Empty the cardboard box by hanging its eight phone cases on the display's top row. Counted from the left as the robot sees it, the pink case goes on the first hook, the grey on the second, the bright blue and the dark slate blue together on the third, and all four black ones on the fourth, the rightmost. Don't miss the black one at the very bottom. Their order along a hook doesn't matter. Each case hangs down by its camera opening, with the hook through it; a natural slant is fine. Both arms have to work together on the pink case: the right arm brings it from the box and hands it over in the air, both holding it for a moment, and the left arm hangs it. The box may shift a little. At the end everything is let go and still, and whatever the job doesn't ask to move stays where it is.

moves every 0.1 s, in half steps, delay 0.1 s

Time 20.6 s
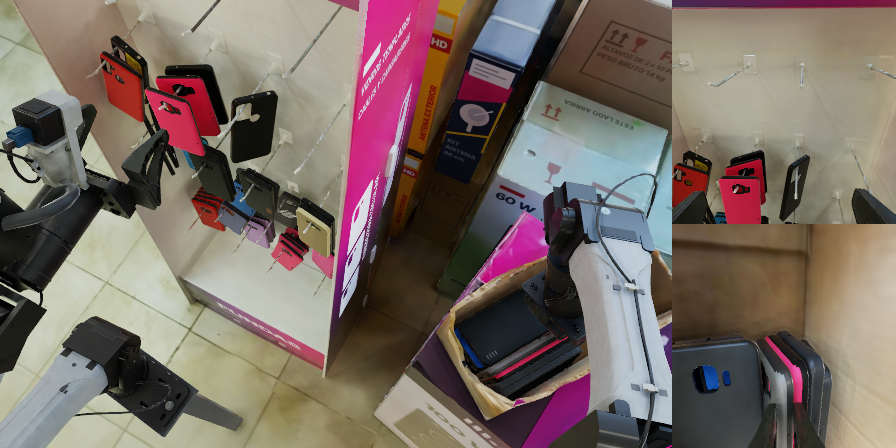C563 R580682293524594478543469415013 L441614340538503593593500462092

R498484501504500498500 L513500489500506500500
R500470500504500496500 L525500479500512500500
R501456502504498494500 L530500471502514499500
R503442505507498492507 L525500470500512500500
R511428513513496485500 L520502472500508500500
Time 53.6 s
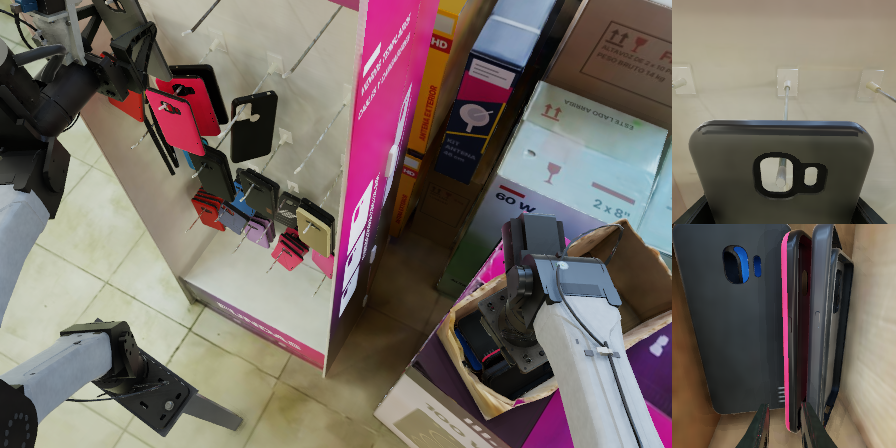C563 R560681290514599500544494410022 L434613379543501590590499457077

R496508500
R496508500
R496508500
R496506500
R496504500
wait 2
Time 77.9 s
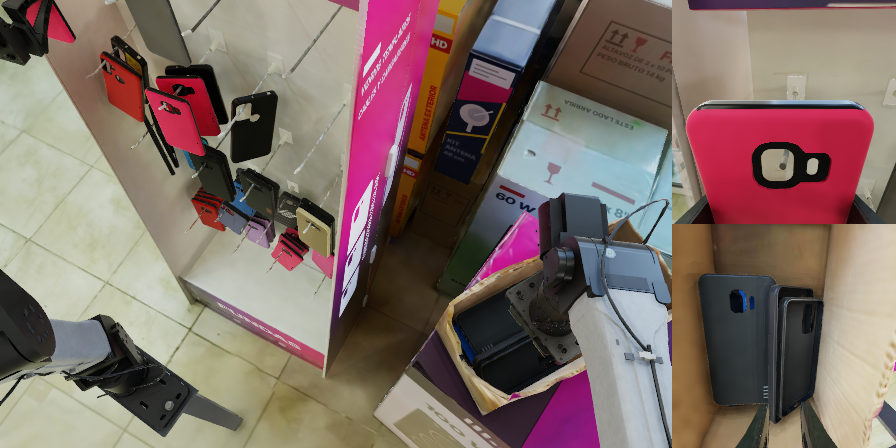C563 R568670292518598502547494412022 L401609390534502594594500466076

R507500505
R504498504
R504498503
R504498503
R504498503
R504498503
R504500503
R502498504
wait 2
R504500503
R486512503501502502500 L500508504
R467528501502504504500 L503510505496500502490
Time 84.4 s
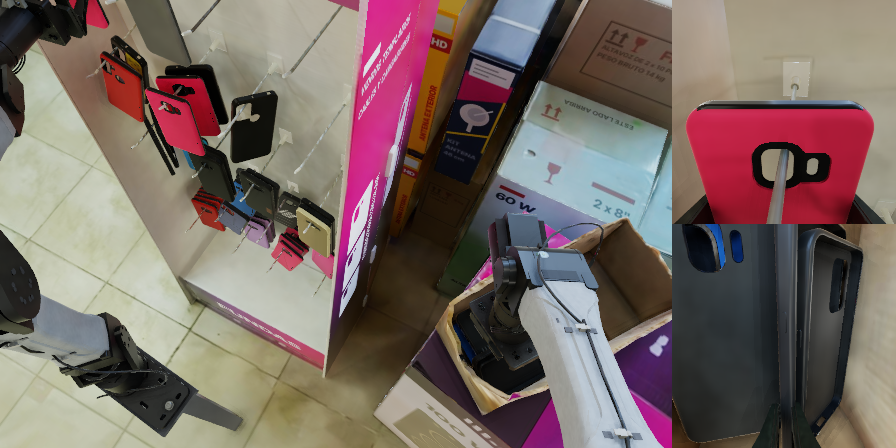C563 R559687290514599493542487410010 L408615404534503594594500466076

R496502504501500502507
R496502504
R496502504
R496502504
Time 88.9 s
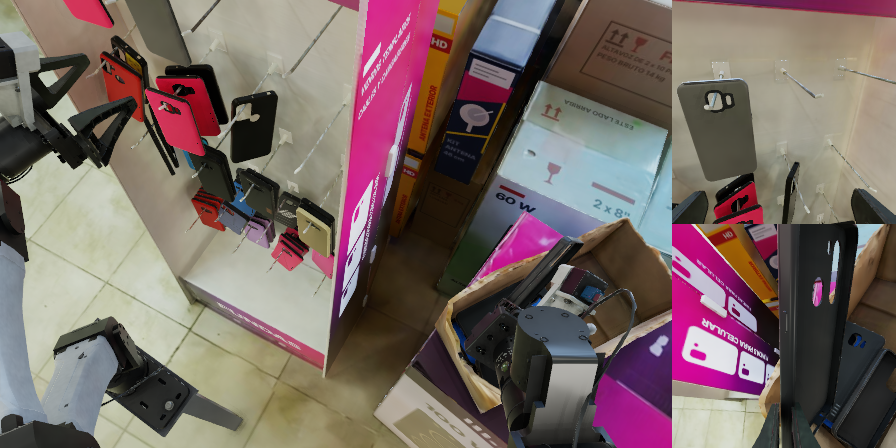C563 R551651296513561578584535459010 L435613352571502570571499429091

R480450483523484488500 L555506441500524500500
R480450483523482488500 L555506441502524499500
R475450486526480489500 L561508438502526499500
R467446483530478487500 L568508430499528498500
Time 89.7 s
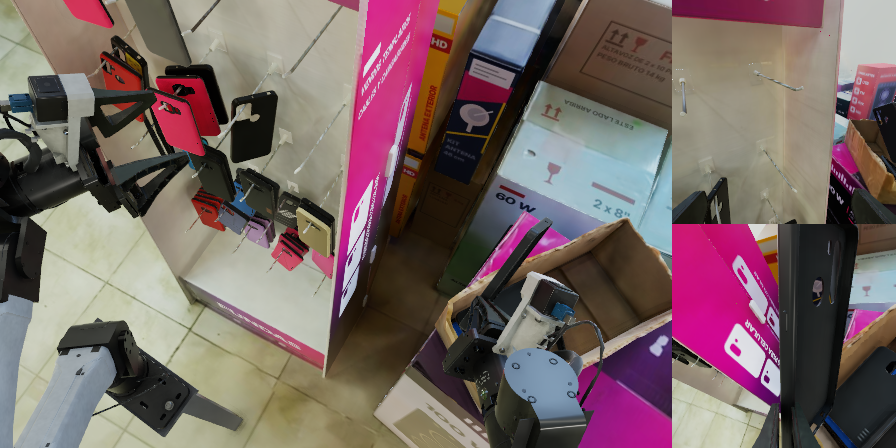C563 R542646296501543590593534483010 L456611334588502547547500412091

R475452481524482490500 L538506461499510498500
R470452481524480490500 L535502462501508497500
R465448484529478490500 L543502456499512498500
R464448482530478489500 L546502453499514498500
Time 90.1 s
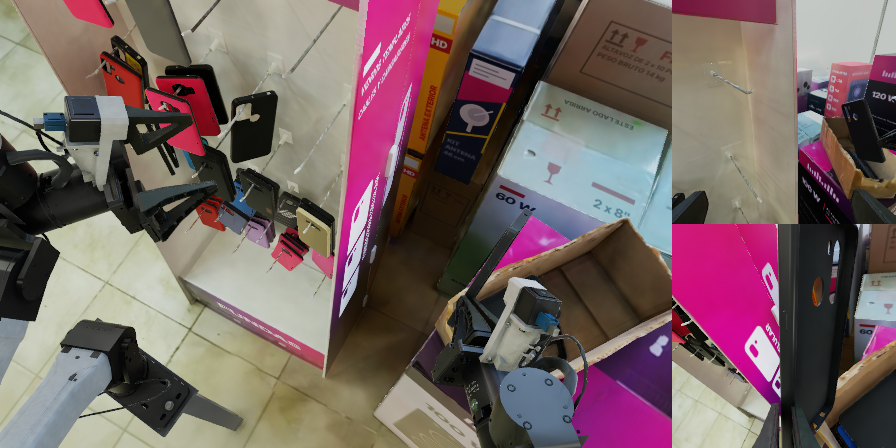C563 R536644296492534594595532496010 L465612326593503536536499407091

R463448480531476487500 L546500454501512497500
R459448480533472486500 L547494452503512496500
R463450480530474487500 L540494460501508497500
R463450480530474487500 L540492464500508496500
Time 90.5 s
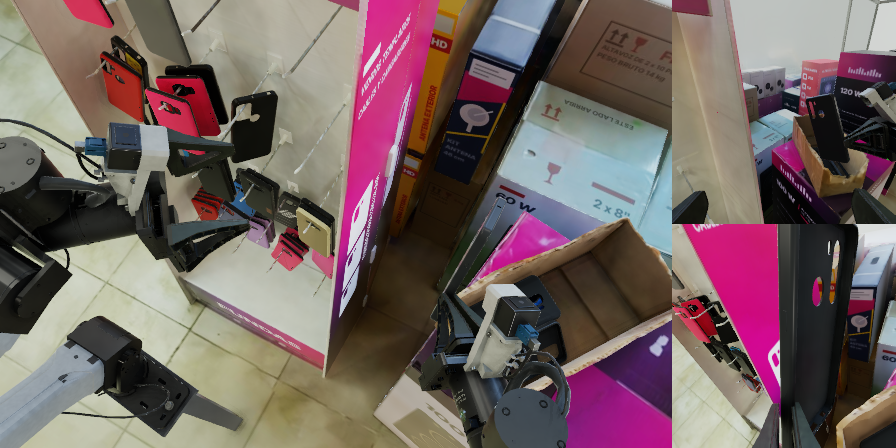C563 R530641296481522596596527512010 L476612316598504522522499402091

R461450479532474488500 L546490463500510496500
R459452480530474489500 L552488461500512496500
R459458480528474488500 L555486461500510496500
R458460483529474486500 L555480461501510493500
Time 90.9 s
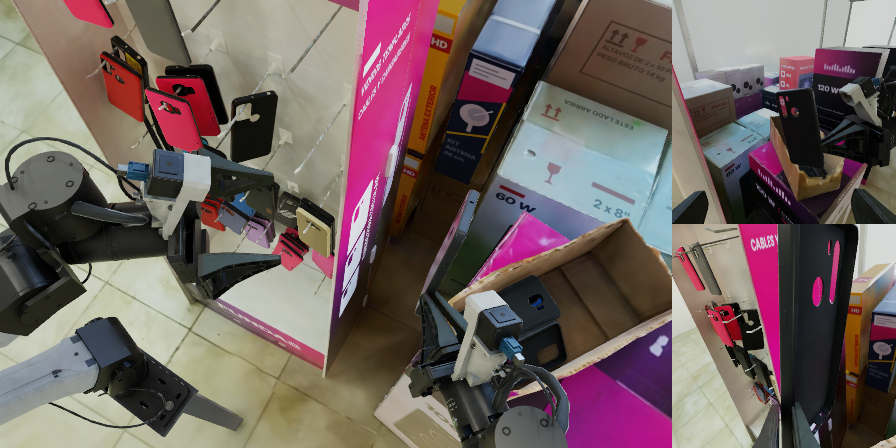C563 R524636295469509595594520528010 L486614307599506510510498401091

R459464485527476487500 L551476463502510490500
R472474485520482490500 L529474479502504490500
R470472484521482489500 L525476492500500491500
R468466485524480490500 L527474496501498488500
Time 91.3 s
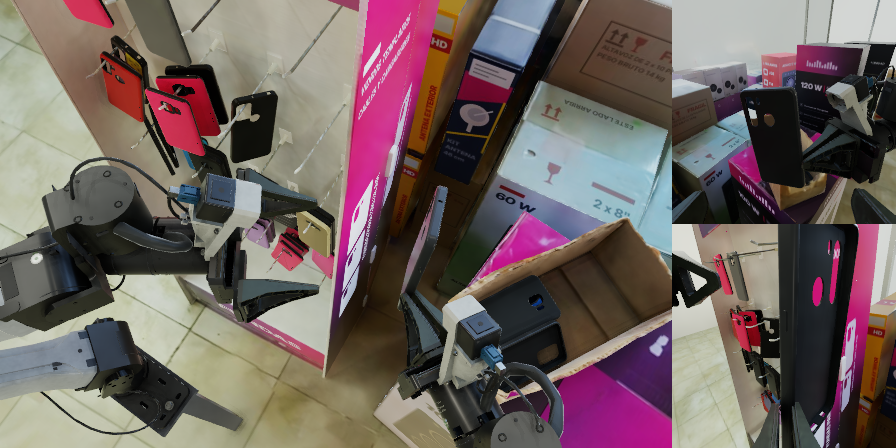C563 R518633295459500591590512541010 L495615301600507502502499400091

R466464486524478490500 L529476495500500491500
R474472484520484490500 L519480497498498492500
R486474485514490493500 L513476500499498489500
R493476486512494496500 L511470499501498488500
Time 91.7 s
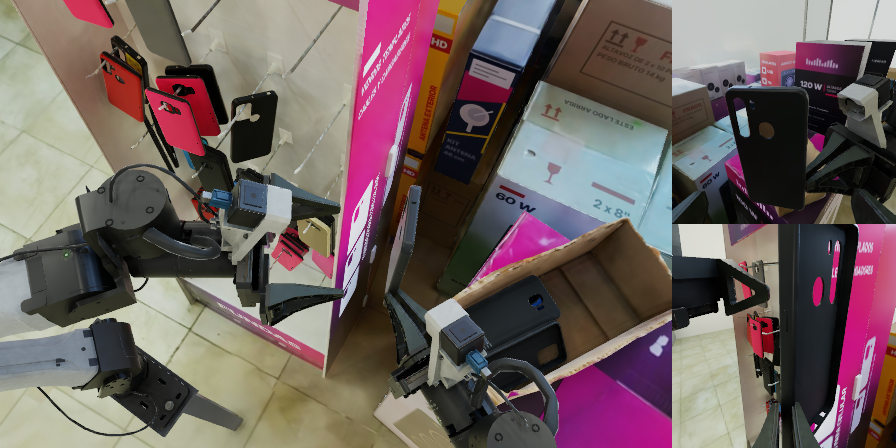C563 R513632294450494587586505550010 L501616300600507502502499400091

R498476487510498497500 L509474500499498489500
R502476490508500498500 L509474500499498489500
R504476489508500498500 L508472498499500489500
R504476489506500499500 L508474498499500489500
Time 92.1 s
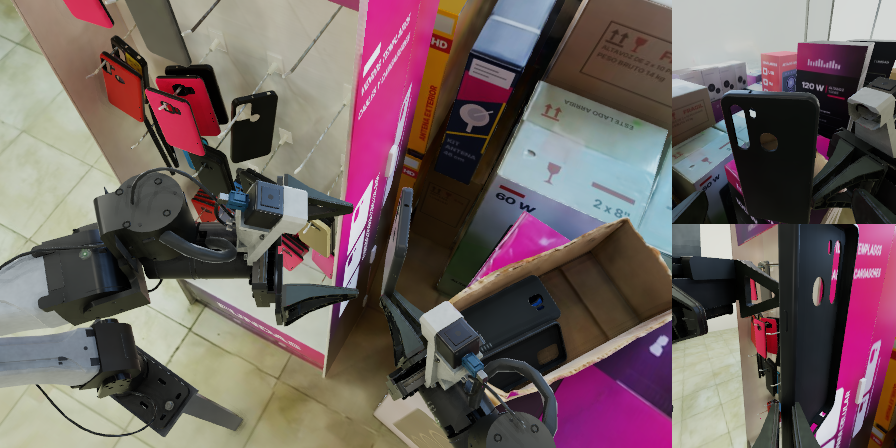C563 R512632294448494585585503552010 L504618300600508502502499400091

R504476489506502499500 L505470497501500488500
R504476491506502499500 L499468498501500488500
R504476491506502499500 L495468498499500489500
R504474491506502499500 L492464497501500488500
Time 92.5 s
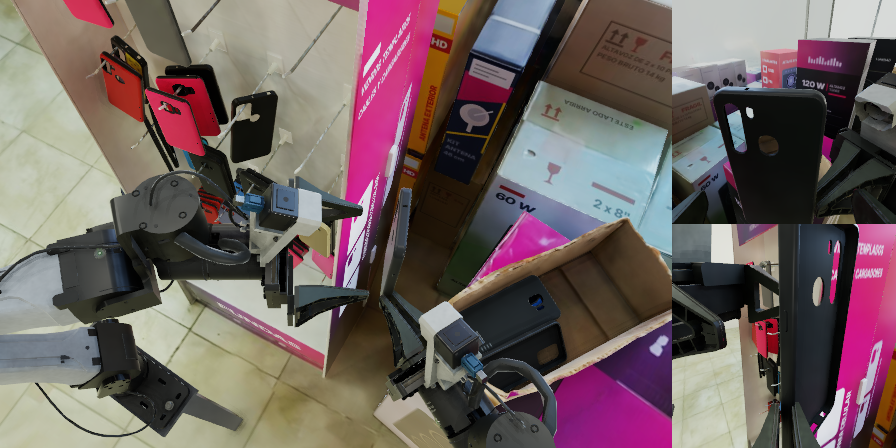C563 R512632294448494585585503552010 L506619301600508502502499400091

R504474491506502499500 L492464497501500488500
R504474491506502499500 L492464497501500488500
R504474491508502498500 L492466497501500488500
R504474491508502498500 L491466496501500488500
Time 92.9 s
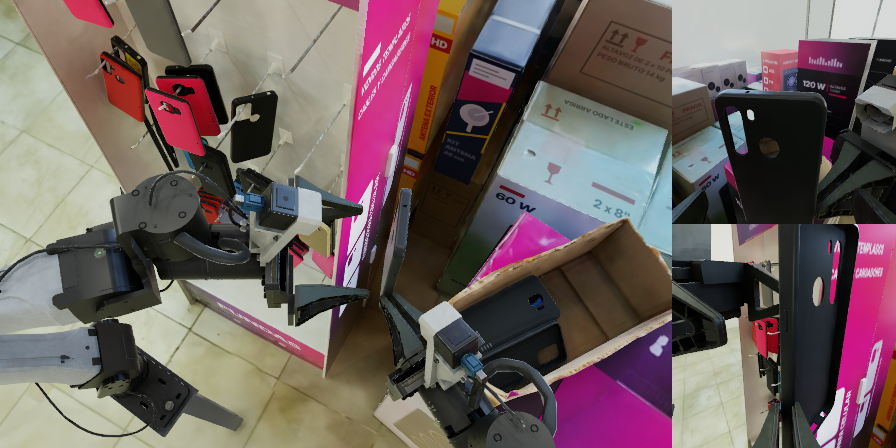C563 R512632294448494585585503552010 L507618301600508503503499400091

R504472491509502500500 L491466496501500488500
R504472491507502501500 L492466497501500488500
R504472491507502501500 L490466498501500488500
R504472491507502501500 L490466498501502488500
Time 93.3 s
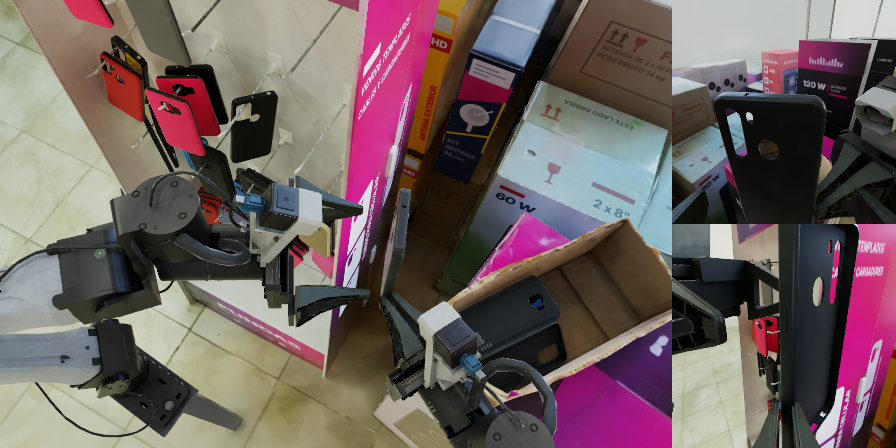C563 R512632294448494585585503552010 L507618301600508503503499400091

R504472491507502501500 L490466498501502488500
R504472491507502501500 L491466496501502488500
R505472493507502501500 L491466496501502488500
R503480496507502501500 L491466496501502488500
R502488499 L490466498501502488500
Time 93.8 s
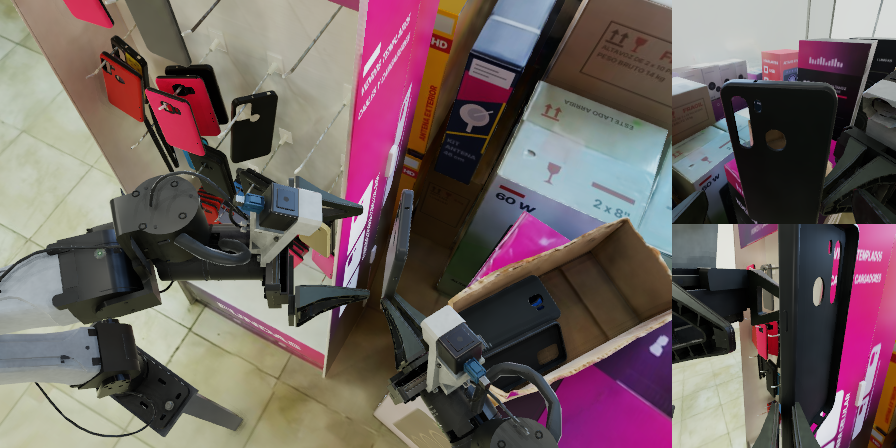C563 R512630293448493585585502552010 L507618301600508503503499400091

R503490501 L489466496501502488500
R503490501 L491466496501502488500
R503490501 L491466496501502488500
R503490501 L491466496501502488500
R503490501 L489466496501502488500
R503490501 L490466498501502488500
R503492501 L490466498501502488500
R503494501 L491466496501502488500
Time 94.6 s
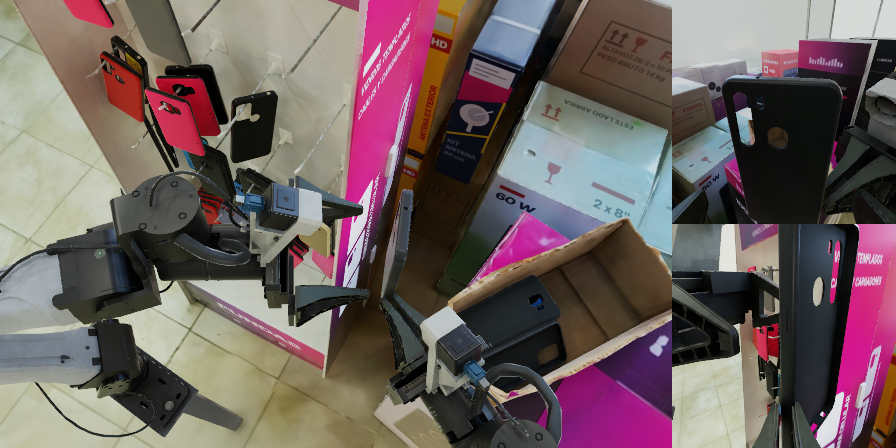C563 R512630293448492585585502552010 L507618301600508503503499400091

R503494501 L490466494501502488500
R503496501 L491466496501502488500
R503494501 L490466498501502488500
R503496501 L490466498501502488500
R503496501 L491466496501502488500
R503496501 L491466496501502488500
R503496501 L491466496501502488500
R503496501 L491466496501502488500
R503496501 L489466496501502488500
R503496501 L490466498501502488500
L489466496501502488500
L491466496501502488500
L491466496501502488500
L491466496501502488500
L489466496501502488500
L490466498501502488500
L490466498501502488500
L491466496501502488500
L490466494501502488500
L491466496501502488500
L490466498501502488500
L490466498501502488500
L491466496501502488500
L503468496502510486500
L516468496502518481500
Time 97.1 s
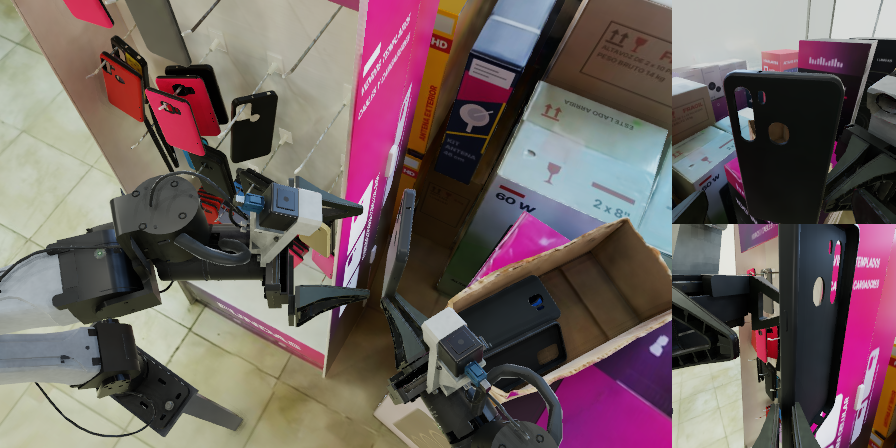C563 R512629293448491585585502552010 L507618301600507503503499400091

L522474496501524484500
L523484493500528487500
L521484487498524487500
L518484482499520489500
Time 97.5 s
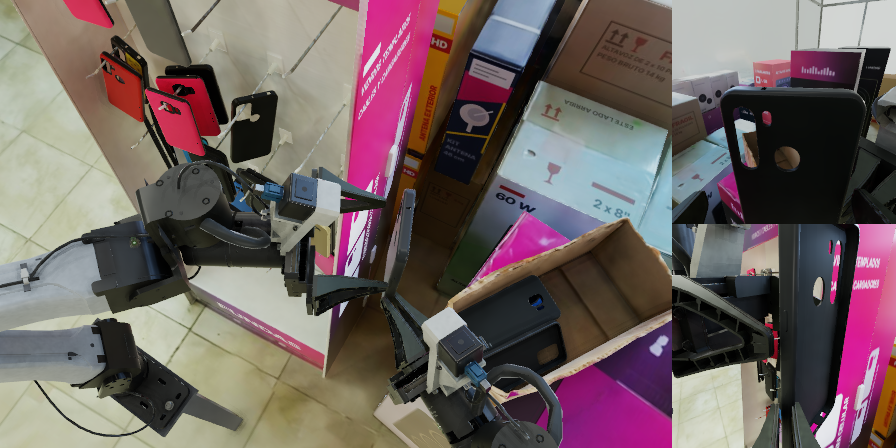C563 R512629293448491585585502552010 L513618302600502495495500400091

L516486483500514491500
L514484484500510491500
L507478487500506491500
L498472487500506491500
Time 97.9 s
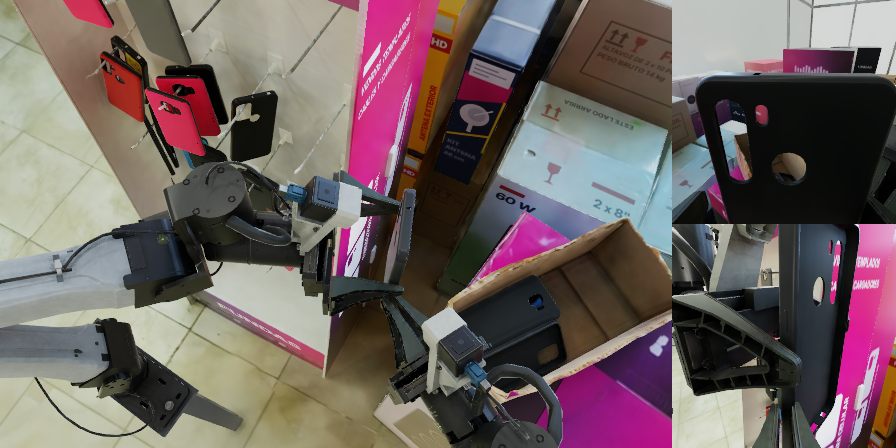C563 R512629293448491585585502552010 L517621302600502491491500400091

L493466490501504488500
L492464493501504488500
L492466493501504488500
L492468493499504489500
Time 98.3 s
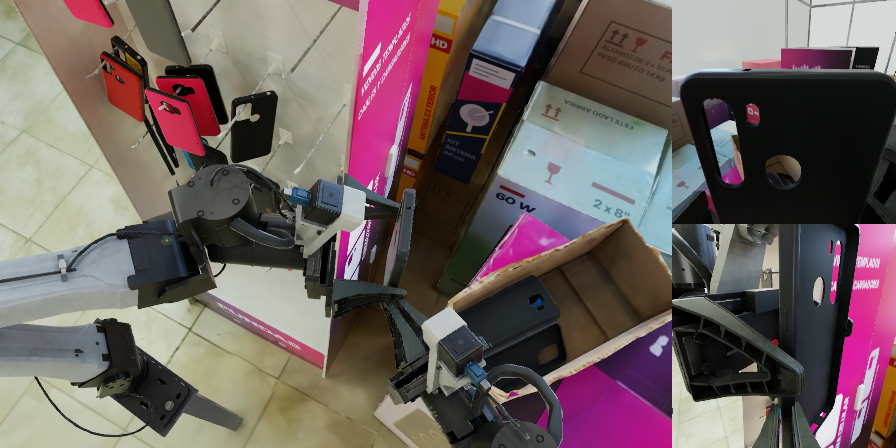C563 R512629293448491585585502552010 L517621301600502490490500400091

L492468493500504491469
L492470493500504491469
L492470493500504491485
L492470497500502491486
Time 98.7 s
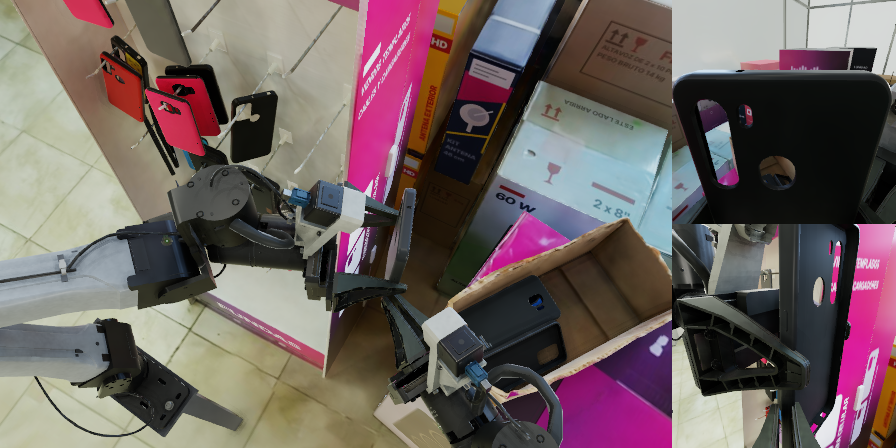C563 R512629293448491585586501552010 L518620301599502489489500401075

L491470496500502491486
L491470496500502491490
L492470497500502491490
R500500500500498500517 L492470497500502491490
R500500500500498500517 L492470497500502491490
R497502499500498500510 L491470496500502491490
R497504499 L491470496500502491490
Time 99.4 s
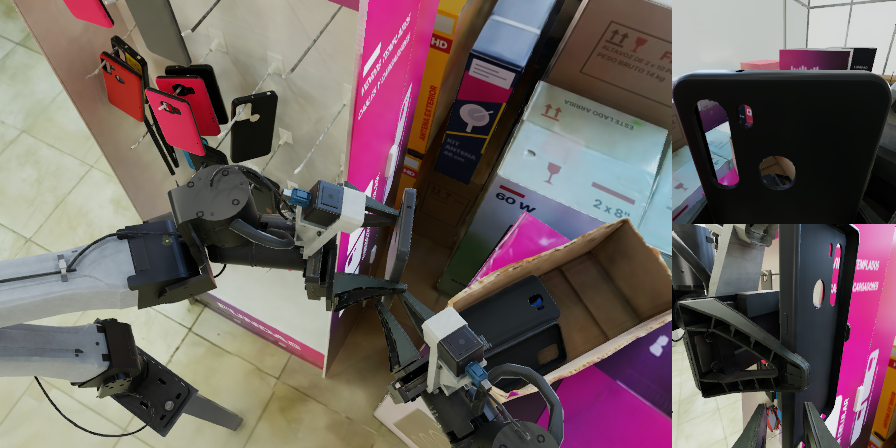C563 R512628293449491585586501552026 L518620301599502489490500401075

R497504499 L491472496500502491490
R497504499 L492472497500502491490
R506506486 L491472496500502491490
R513506473 L491472496500502491490
R528512453497500499500 L491472496500502491490
R535532440490500498500 L492472497500502491490
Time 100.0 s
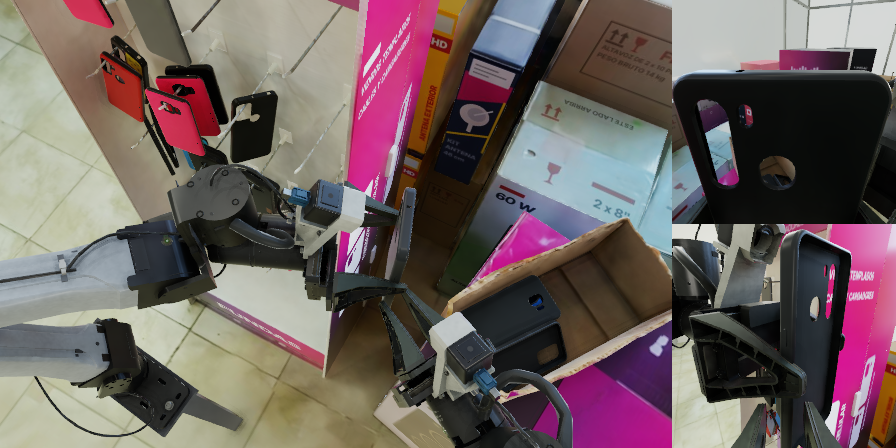C563 R514625290449488585586500551026 L518620301599501490490499401075

R541550457477510503495 L475468513505486493490
R544556480465520506495 L458468528510470497490
R546560502460528509500 L443462542515458499490
R554550513459536512500 L439460548519450497490
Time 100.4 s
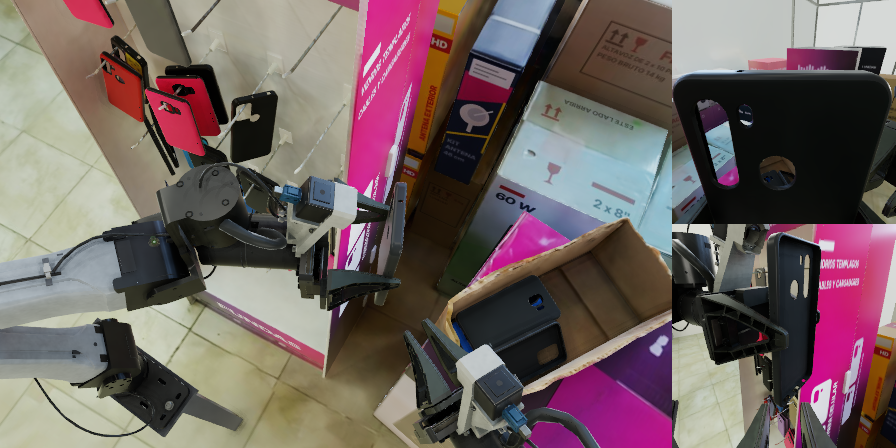C563 R519629283453497588588505547022 L514619302600503497497500400075

R558530518463540512500 L442464554520446499490
R560512517469542513500 L442468558521444501490
R560508517470542513500 L439468562521442503490
R560512517469542513500 L437466563521442503490
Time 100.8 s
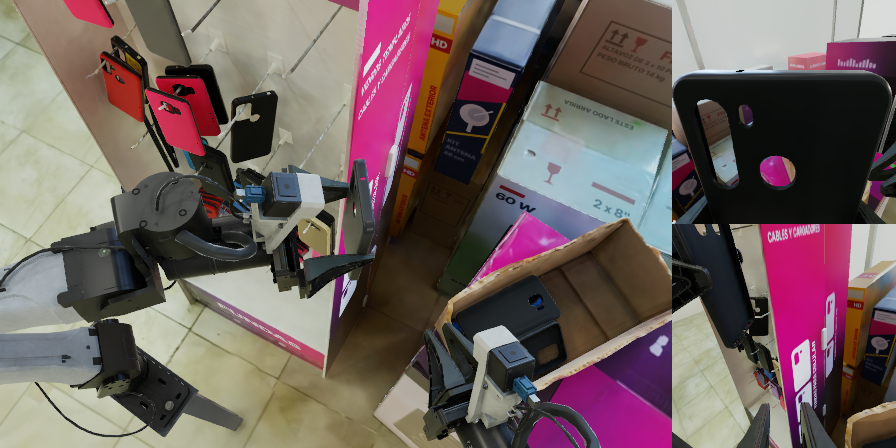C563 R527635285469517594594517528022 L506616309598506521521508402075

R560516517466544513500 L435464562521442501490
R561522519464544513500 L433466563521442503490
R561524519466544513500 L432468561520440504490
R561524519466544513500 L430470562520440504490
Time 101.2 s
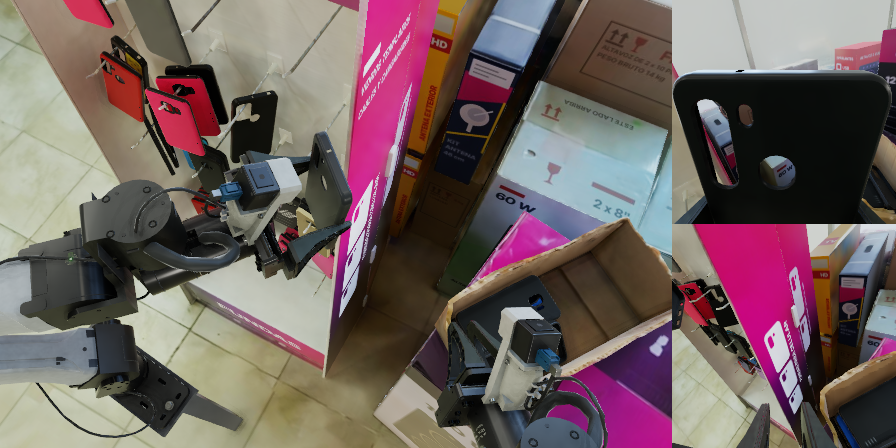C563 R534637287486534593597524506022 L498613316588506546545518412075

R560524517465544511500 L428470561518440504490
R559524515465544511500 L426474562517440507490
R557522516468544512500 L433476567517442507490
R557524516468544512500 L439480575517444507490
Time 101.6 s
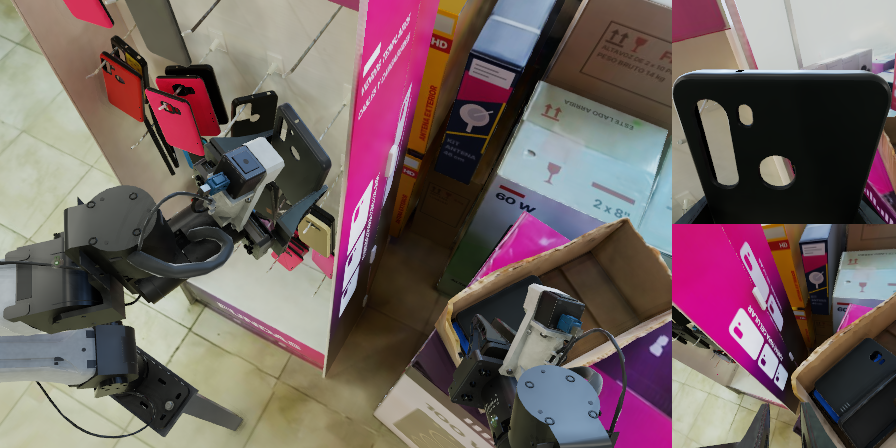C563 R542641288502553585595527481022 L489610325572504569566526430075

R558524513467544510500 L466490575513460504490
R558526513467544510500 L488498575509472504490
R556524514467544510500 L511510566504486504490
R555526512467544510500 L522510556504496503490
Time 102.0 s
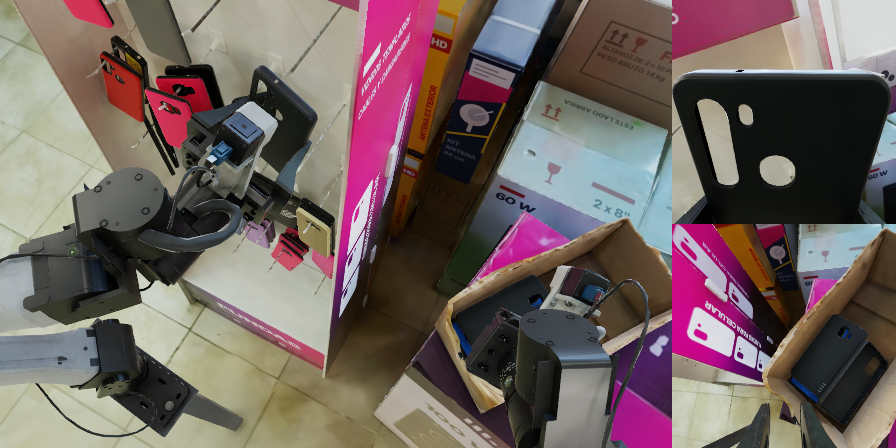C563 R550644290515570570587524458022 L485610337556501583579531447075

R554526513467544510500 L516502532
R554526513468544507500 L508492512504506500490
R554530513468544507500 L502486499504506498490
R553534512466542508500 L502484499504504498490
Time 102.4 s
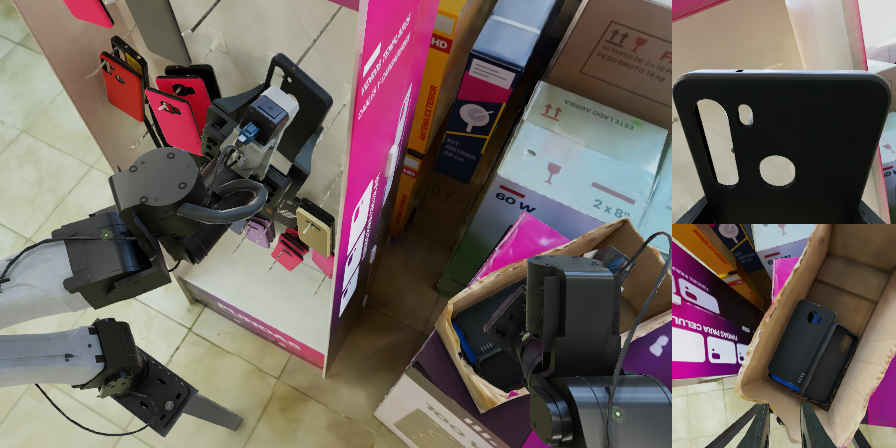C563 R557647292523583551576517437022 L487613342554503584579533448075

R550546511465542511500 L500484500
R544556512465540511500 L498486501
R536570509468536512500 L498488501
R526574507470530513500 L498490501
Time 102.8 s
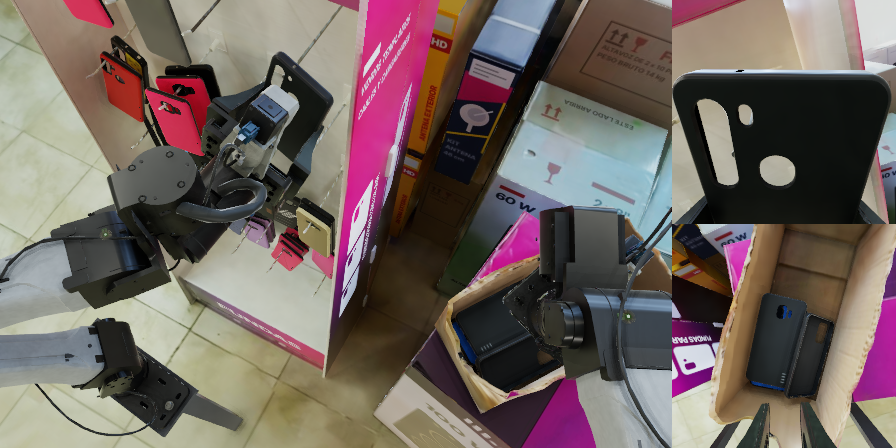C563 R564652293526592528561507421022 L487612342554502584579533448075

R519570502475526513500 L498490501
R509550500483518511500 L498490501
R505542497485516510500 L498490501
R505540497487514509500 L498490501
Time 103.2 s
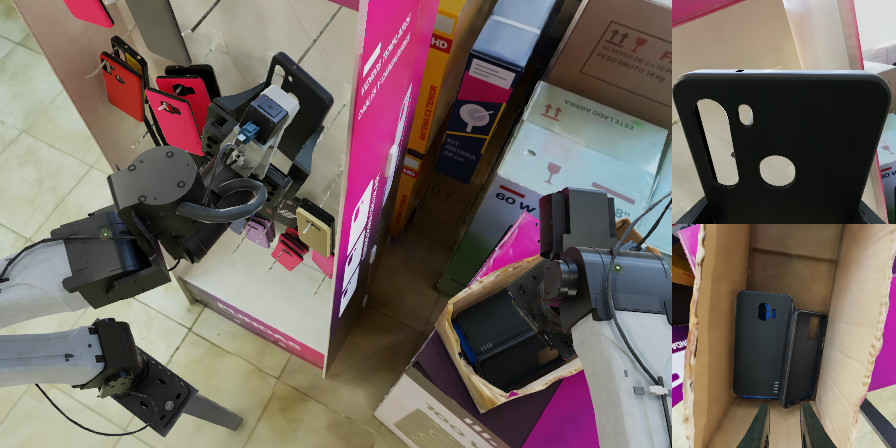C563 R567660294524596515552500415022 L488612342554502584579533448075

R508544498485514510500 L498490501
R507546496484512508500 L499490498
R504540496486510507500 L499492498
R504538496486510507500 L497492499
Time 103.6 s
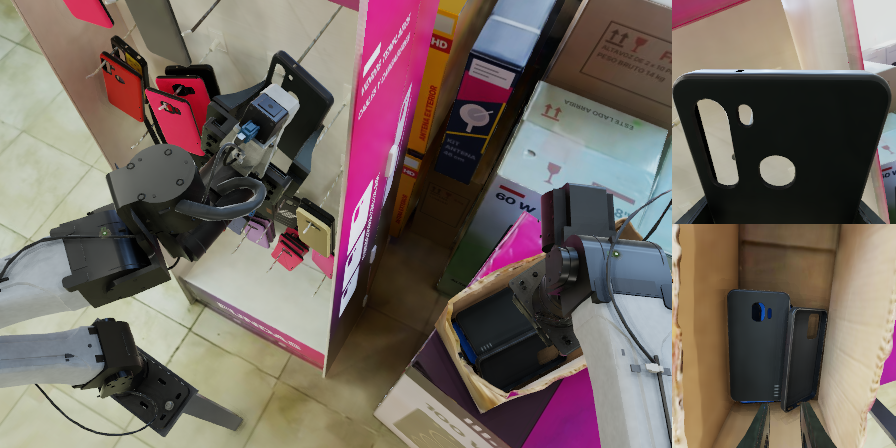C563 R568664295522597510549499413022 L488612343555502583578533448075

R506536495486510507500 L497492499
R506538495486510507500 L497492499
R504534494487508506500 L497492499
R503528492488506504500 L497494499
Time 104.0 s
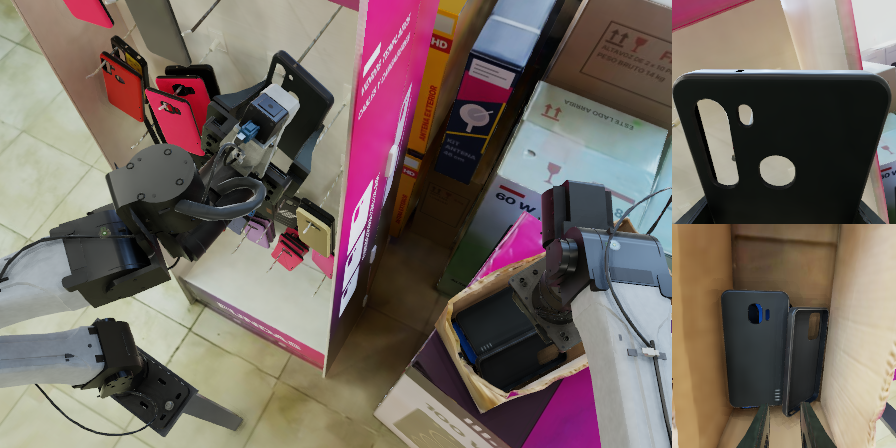C563 R568667296519598507546497411022 L488612342555502583578533447075

R503522492490506503500 L497494499
R503520492492506502500 L497496499
R503520492492506502500 L497496499
R503522492492504502500 L497496499
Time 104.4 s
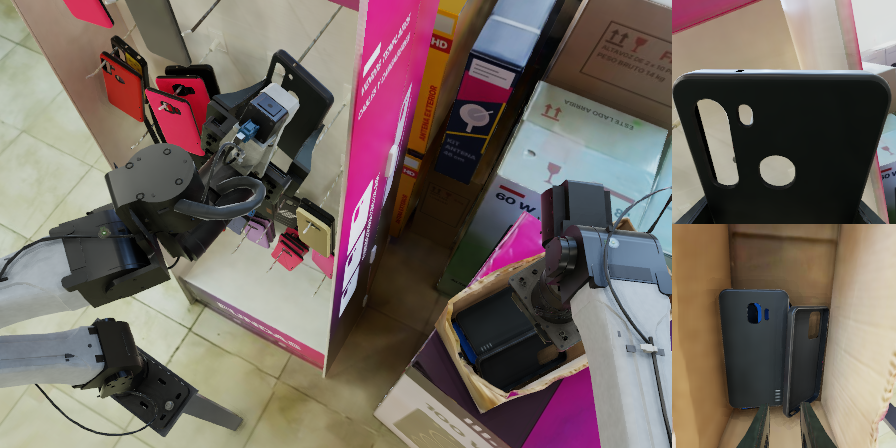C563 R568667296519598506546497411022 L488611342555502583578533447075

R503522492490504503500 L497496499
R502522490490504503500 L497496499
R503522492490504503500 L497496499
R503522492492504502500 L497496499
R503522492492504502500
R504522489490504503500
R503522487490504503500
R504522489490504503500
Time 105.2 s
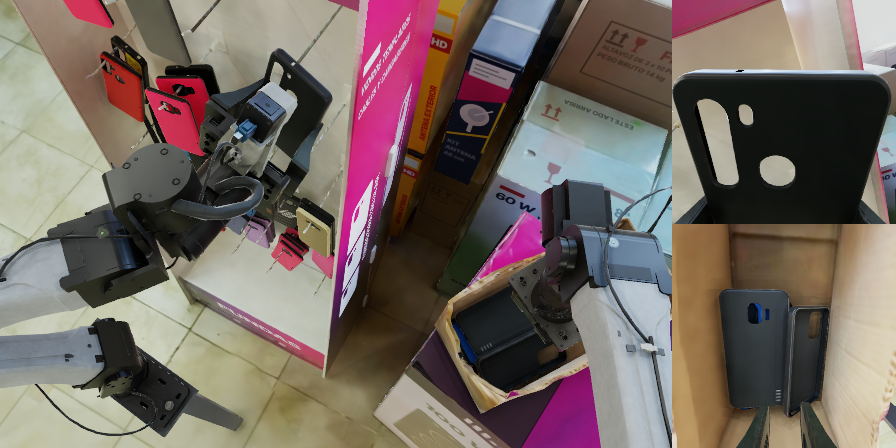C563 R568667296519598506545497411022 L487611342555501583579533448075

R502522490490504503500
R490536485496506506500 L502506504
R478550482503506510500 L503510505498500501490
R465562471505508515500 L504518507495500503490
R457554463506508517500 L504526509494500505490
R455544464509508518500 L507530510492500506490
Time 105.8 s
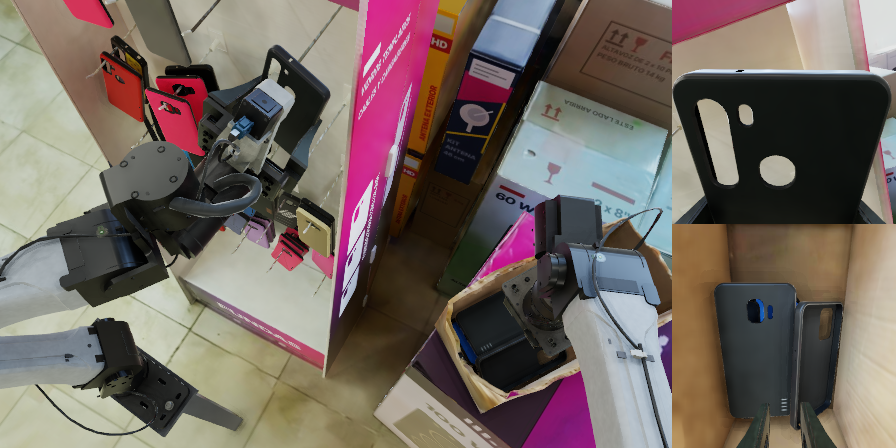C563 R566674296515598510543503410022 L487610343555500584579532448075

R456542466508506516500 L509532509492502506490
R462538468503504514500 L511532508492502506490
R469536469496504511500 L511534508490502507490
R476536474493502508500 L512536510489502505490
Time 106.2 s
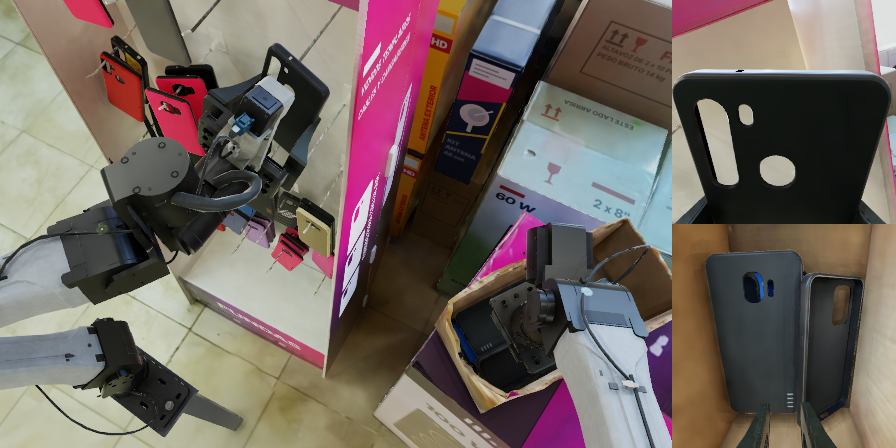C563 R562679294510598517541512409022 L487611344555501584579533448075

R481532476492502506500 L511534508489500505490
R484530477491502504500 L511530508491500504490
R486534476488502504500 L512528510493500504490
R488536477488500504500 L513528512493500504490
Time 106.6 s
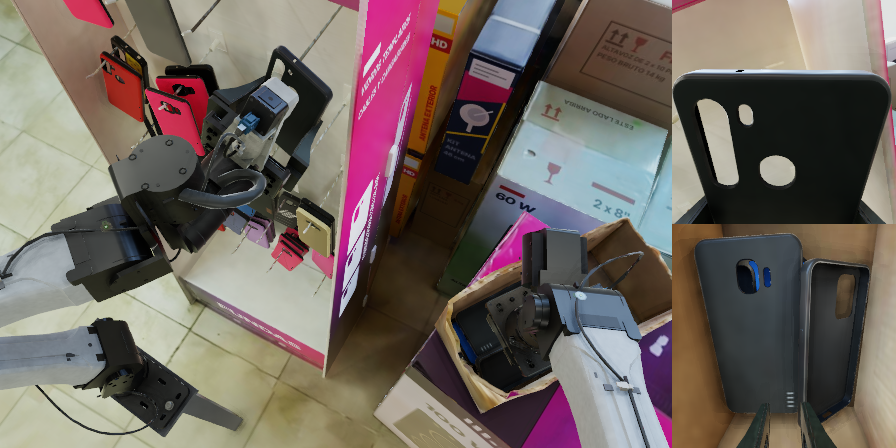C563 R561681293508598517540513409022 L487613345555504583578533447075

R488536477488500504500 L513526513492500502490
R488536477488500504500 L513524513494500501490
R490534476488500504500 L512518510
R490534476487500502500 L510516506
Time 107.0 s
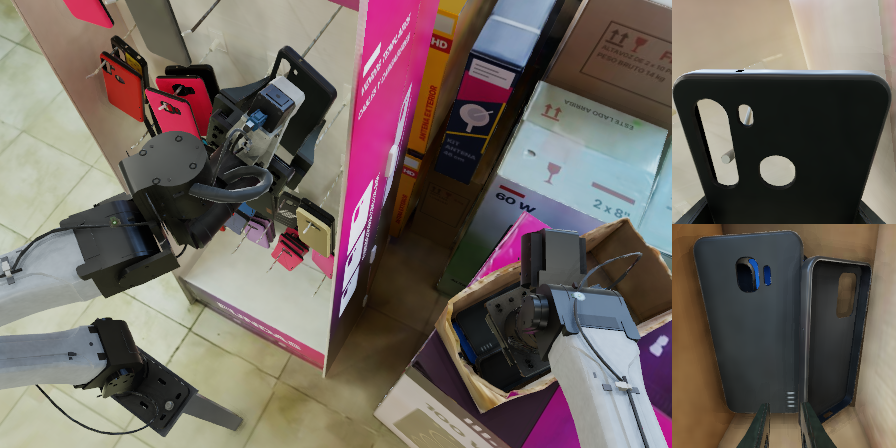C563 R560681293508598517540513409022 L488615347555505584578534447075

R490534476487500502500 L509516504
R490534476487500502500 L506516504
R490534476487500502500 L506516504
R490534476487500502500 L506516504
R491528482490500503500 L506516504
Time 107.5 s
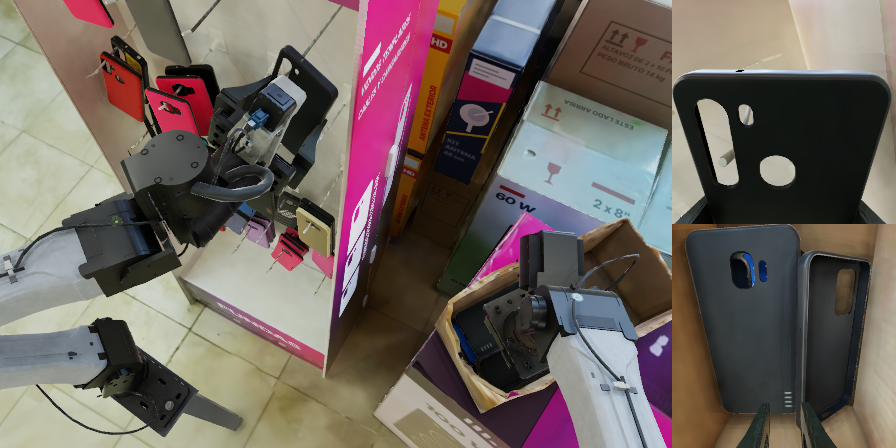C563 R560682292507598516540512409022 L488615347555505583578534447075

R495520489494502501500 L506516504
R497512495 L506516504
R498508496 L506514504
R499508498 L504510503
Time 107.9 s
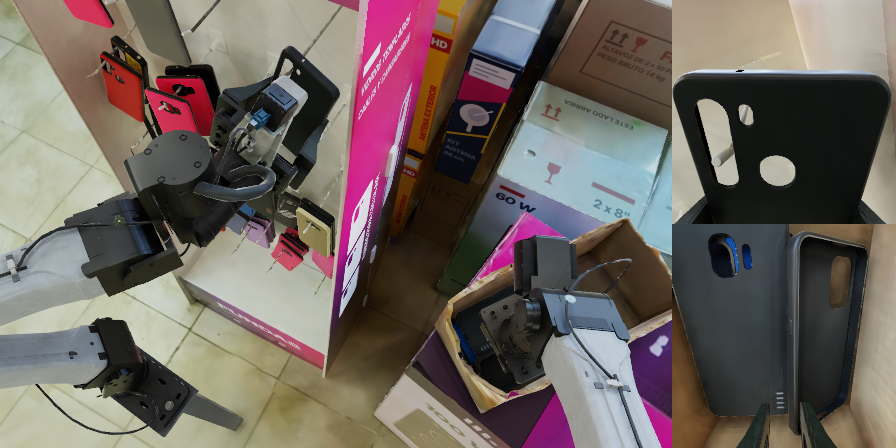C563 R559684291507599513539509409022 L489616347555506583578533446075

R500508496 L501508502
R500508496 L500506500
R499508498 L500506500
R499506498 L500506500
R499506498 L500506500
R499506498 L500506500
R499506498 L500506500
R499506498 L500506500
R501506497 L500504500
R501506497 L500506500
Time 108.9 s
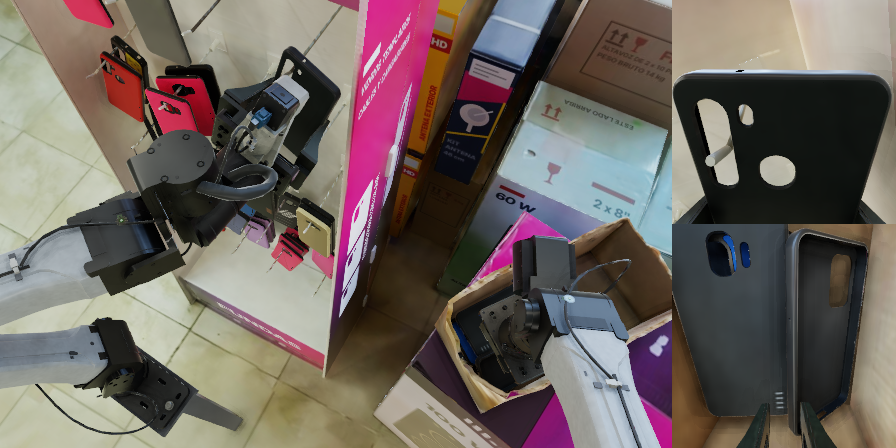C563 R559684291507599513539509408022 L489616348555506583578532446075

R502504499 L500506500
L500506500
L500506500
L500506500
L500506500
R502506499498500501500 L503506505502500499490
R501512497496500502500 L505508511
R501516497494500501500 L509516518503500501490
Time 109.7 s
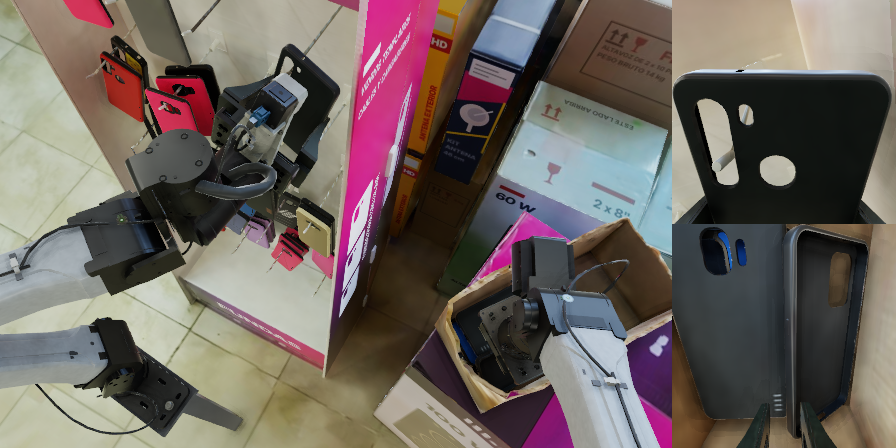C563 R559685290507599512539508408022 L489615348555504584579531447075

R501516497 L512524519504502503490
R501516497494500501500 L511528521
R501514497 L510530524501500506490
R501514497496500500500 L512528523499498507490
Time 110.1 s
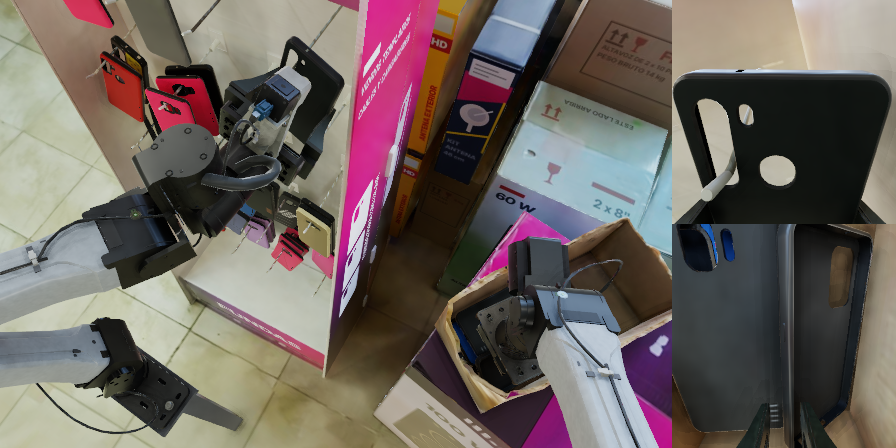C563 R559688290506599509539505408022 L491615351556501583579530446075

R501512497496500502500 L511526521499498507490
R501512497 L509522518501500506490
R501508497 L508514516
R501504497 L509514513
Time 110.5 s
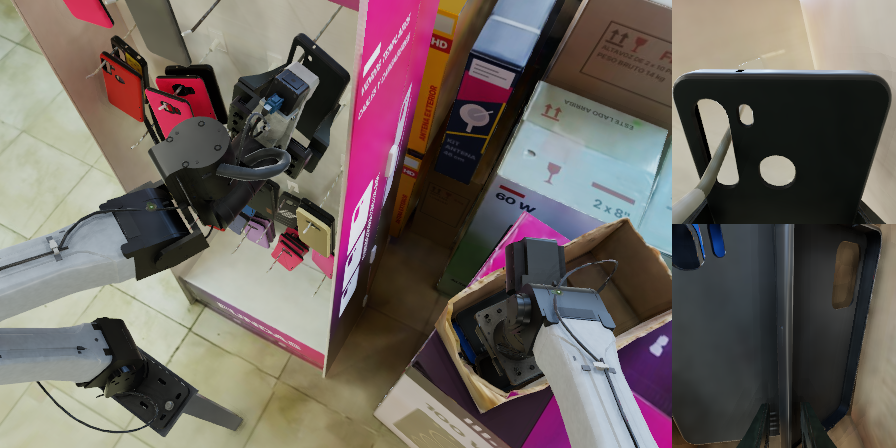C563 R559690290506600507539504408022 L492618355555502584580530447075

L511516513501502506490
L510512511
L507506505
L505502502
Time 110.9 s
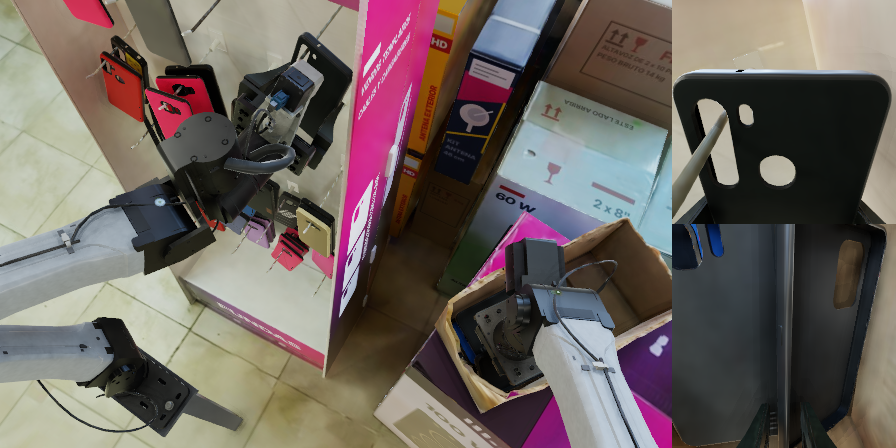C563 R559690290506600507539504408022 L494620357555503583579530447075

hold
hold
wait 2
R499500498498498501495
R499500498497498499495
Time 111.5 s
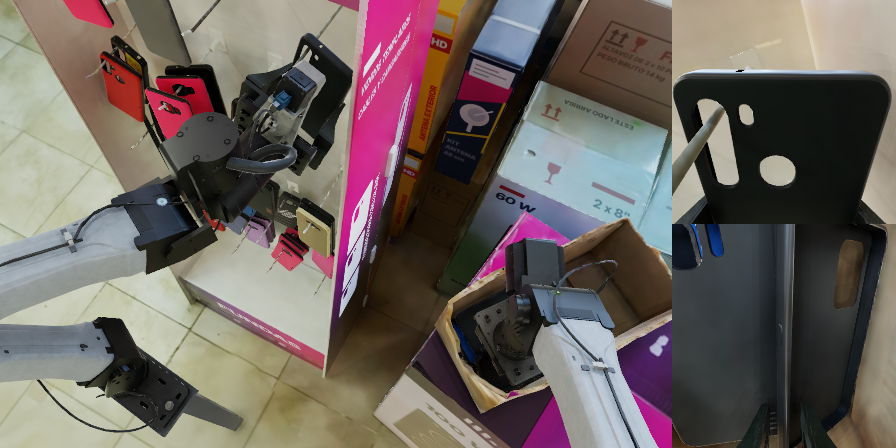C563 R559690290506600507539504408021 L494620357555503583579531447075

R499500498497498499494 L500496500
R501500497497500499494 L500496500
R503500496497500499494 L500496500
R504500498499500498495 L500496500
